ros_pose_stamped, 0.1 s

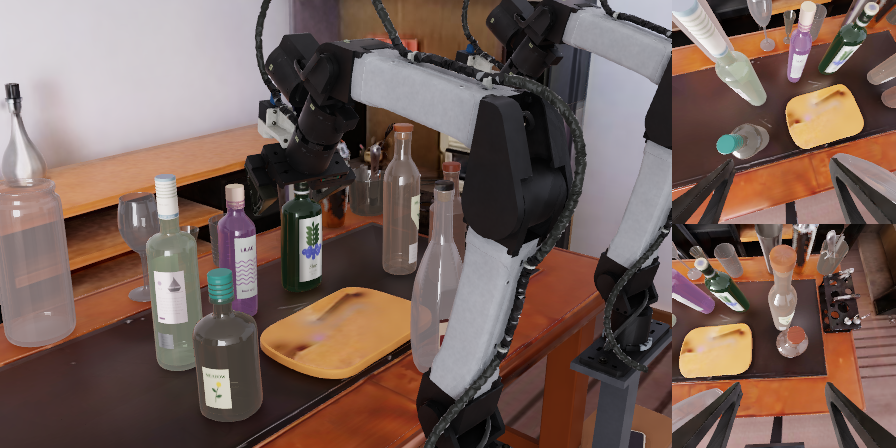R 323 -277 316, 59 -3 -81, -4 -100 1, 83. L 334 184 289, 57 -13 -81, -23 -97 0, 93. Camera -349 820 594, 64 -69 -34, -73 -68 -1
right_pose: {position: {x: 0.3235, y: -0.2765, z: 0.3157}, orientation: {x: 0.951, y: -0.020, z: 0.310, w: 0.009}}
right_gripper: {position: 0.0832}
left_pose: {position: {x: 0.3337, y: 0.1843, z: 0.2886}, orientation: {x: 0.944, y: -0.111, z: 0.308, w: 0.035}}
left_gripper: {position: 0.0932}

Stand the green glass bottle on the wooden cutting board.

right_pose: {position: {x: 0.3568, y: -0.2767, z: 0.3139}, orientation: {x: 0.935, y: -0.031, z: 0.353, w: 0.016}}
right_gripper: {position: 0.0747}
left_pose: {position: {x: 0.3692, y: 0.1504, z: 0.2856}, orientation: {x: 0.924, y: -0.128, z: 0.357, w: 0.051}}
left_gripper: {position: 0.0842}
